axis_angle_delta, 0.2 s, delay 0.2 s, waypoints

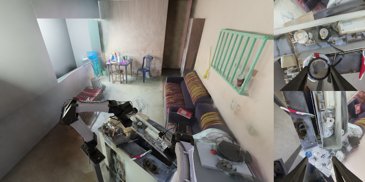R 244 -171 187, 30 27 -91, 94 -24 23, 60. L 276 207 156, 50 4 -87, -22 -96 -17, 53. Camera -233 -323 855, 66 57 -49, 66 -75 0

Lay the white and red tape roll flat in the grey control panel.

right position: -0.7 4.2 -3.3; rotation: -0.23 -0.11 0.97 24.3; gripper: 5.2
left position: 1.1 6.1 2.5; rotation: -0.26 0.22 -0.94 4.8; gripper: 1.1
